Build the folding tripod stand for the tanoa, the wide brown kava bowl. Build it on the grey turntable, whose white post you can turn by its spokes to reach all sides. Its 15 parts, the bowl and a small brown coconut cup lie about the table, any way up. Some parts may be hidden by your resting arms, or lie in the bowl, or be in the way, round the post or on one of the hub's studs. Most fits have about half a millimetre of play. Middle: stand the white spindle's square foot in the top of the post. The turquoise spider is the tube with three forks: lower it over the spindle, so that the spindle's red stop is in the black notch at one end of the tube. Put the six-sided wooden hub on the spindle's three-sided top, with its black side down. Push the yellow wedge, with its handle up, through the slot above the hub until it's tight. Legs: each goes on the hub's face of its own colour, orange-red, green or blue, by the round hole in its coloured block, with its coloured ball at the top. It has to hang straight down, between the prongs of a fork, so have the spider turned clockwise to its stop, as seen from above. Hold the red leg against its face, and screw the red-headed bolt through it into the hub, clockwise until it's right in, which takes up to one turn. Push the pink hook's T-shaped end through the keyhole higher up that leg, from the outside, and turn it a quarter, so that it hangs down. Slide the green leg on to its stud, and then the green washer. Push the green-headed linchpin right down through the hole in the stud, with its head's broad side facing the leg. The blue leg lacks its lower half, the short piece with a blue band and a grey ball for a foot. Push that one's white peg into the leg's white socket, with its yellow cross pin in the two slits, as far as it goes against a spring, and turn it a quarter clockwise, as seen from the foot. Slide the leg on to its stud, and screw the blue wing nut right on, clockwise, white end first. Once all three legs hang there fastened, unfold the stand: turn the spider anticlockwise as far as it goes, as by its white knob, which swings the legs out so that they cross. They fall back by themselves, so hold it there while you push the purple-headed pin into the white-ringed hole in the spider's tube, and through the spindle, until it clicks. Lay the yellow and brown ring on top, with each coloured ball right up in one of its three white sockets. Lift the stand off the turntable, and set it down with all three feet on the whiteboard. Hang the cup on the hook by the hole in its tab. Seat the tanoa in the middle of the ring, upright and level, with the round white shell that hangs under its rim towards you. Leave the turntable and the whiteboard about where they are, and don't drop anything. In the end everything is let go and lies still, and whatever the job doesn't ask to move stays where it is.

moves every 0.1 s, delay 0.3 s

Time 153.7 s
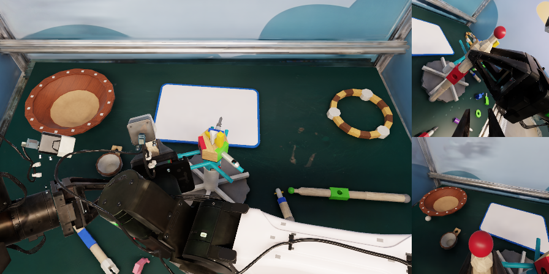C557 R479613319475532592596494528018 L466618301586524545547429448023

R517476506505503507490
R518477507505503506490
R516477506505504505490
R515478506505504504490
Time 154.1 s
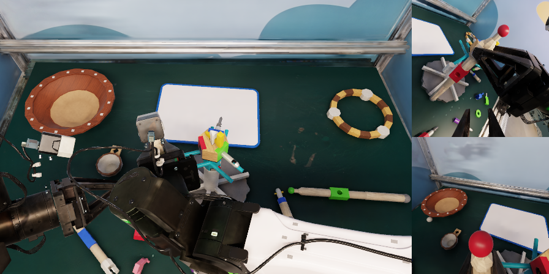C557 R481613319473531591596497529018 L466618301586524545547429448023

R513478506505504504490
R513479506505504504490
R513479506505504504490
R513478506505504504490
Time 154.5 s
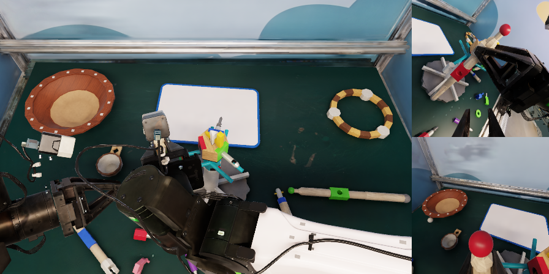C557 R482612320473531591596498529018 L466618301586524545547429448023

R511480505505504503490
R507483504504504504490
R503487502503503505490
R499492500501501505490
R494497497500499504490
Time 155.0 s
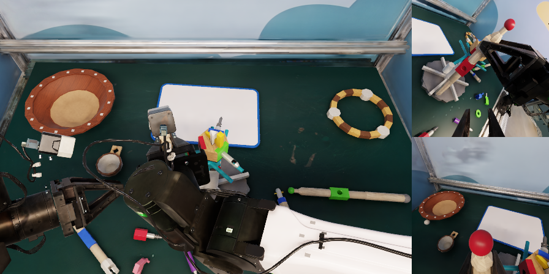C557 R485610321474529592596497528018 L466618301586524545547429448023

R493499496499497503490
R494500496499497502490
R495501497499498502490
R495501497499498502490
